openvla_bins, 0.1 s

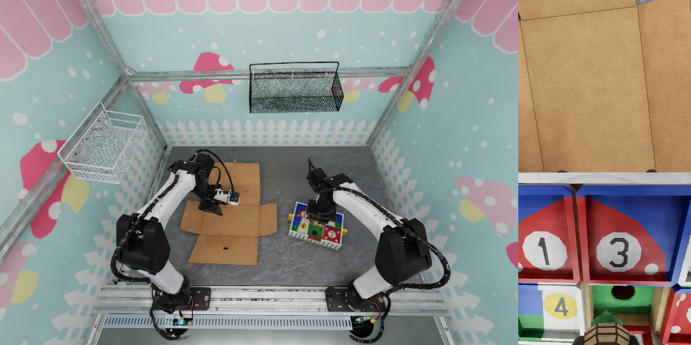R 221 189 836, -5 63 78, 96 25 -15, 24. L -145 137 827, 37 60 71, -18 80 -57, 45. Camera 881, -1 -59 -80

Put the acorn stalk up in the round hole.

128 128 128 128 128 128 50 128 128 128 128 128 128 120
